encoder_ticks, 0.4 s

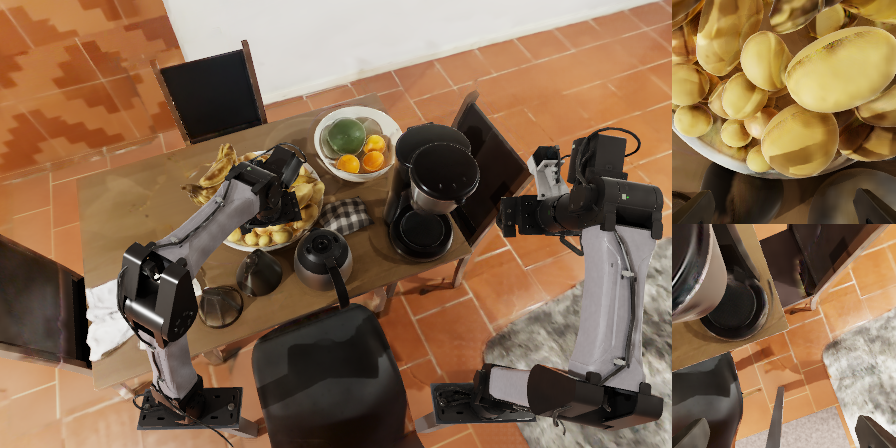R joints -13 77 99 -85 -6 -11, 274 -351 303, 45 2 -89, 1 -100 -2, 92. L joints -29 109 96 -63 -14 -43, 387 150 134, 32 11 -94, 28 -96 -2, 88. Camera -103 4 934, 51 -1 -86, -2 -100 0
1901,2924,3179,1076,1980,1920,92,1723,3285,3138,1335,1888,1558,88

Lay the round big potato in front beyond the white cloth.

1901,2924,3179,1076,1980,1920,92,1722,3289,3151,1337,1883,1553,87
